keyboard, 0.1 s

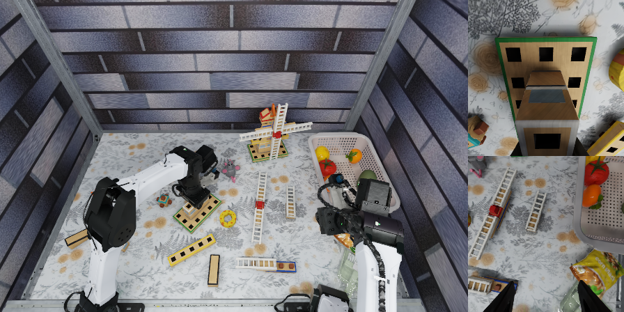R 266 668 337, -10 82 57, 99 0 17, 61. L -136 812 454, -1 100 -1, 76 0 -65, 31. Camera 874, 0 77 64, 100 0 0

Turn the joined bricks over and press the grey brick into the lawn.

R> x1 L> r1 z26
